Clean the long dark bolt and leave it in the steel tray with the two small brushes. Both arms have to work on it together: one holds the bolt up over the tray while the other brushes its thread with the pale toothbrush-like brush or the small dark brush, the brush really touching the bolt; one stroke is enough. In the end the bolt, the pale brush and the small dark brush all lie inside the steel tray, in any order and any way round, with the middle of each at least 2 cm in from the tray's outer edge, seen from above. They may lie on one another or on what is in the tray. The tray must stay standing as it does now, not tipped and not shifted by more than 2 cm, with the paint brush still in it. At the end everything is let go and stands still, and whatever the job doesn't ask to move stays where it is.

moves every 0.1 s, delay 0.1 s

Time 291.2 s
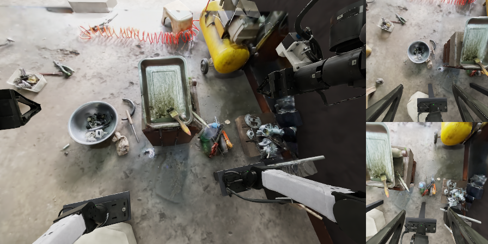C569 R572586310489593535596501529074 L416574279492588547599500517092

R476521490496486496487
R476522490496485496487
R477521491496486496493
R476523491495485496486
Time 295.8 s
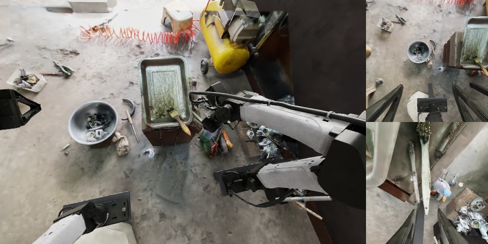C569 R541648301491599507570501571039 L416574279492588547599500517092

R500508499
R500508499
R500506498
R500503498
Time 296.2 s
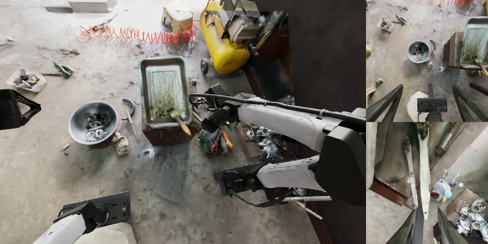C569 R542651301492599508570500571039 L416574279492588547599500517092

hold
hold
hold
hold
hold
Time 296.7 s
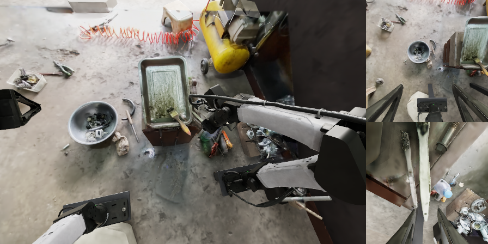C569 R542651301492599508570500571039 L416574279492588547599500517092

R499500499500499501462
R499500500500499501462
R499500499500500501486
R499499500500500501492
